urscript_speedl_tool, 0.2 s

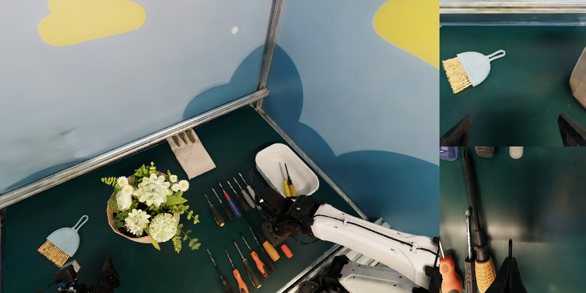R 185 720 163, -5 100 8, 87 0 50, 3. L -366 688 51, -40 43 81, 89 -3 45, 92. Camera 762, 1 82 58, 100 -1 0

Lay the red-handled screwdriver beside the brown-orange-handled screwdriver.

speedl(in_tool([-0.005, -0.001, 0.044, 0.01, 0.02, 0.02]), a=5) # right
rq_move(255) # right
speedl(in_tool([0.000, 0.000, 0.000, 0.00, 0.00, 0.00]), a=5) # left
rq_move(0) # left
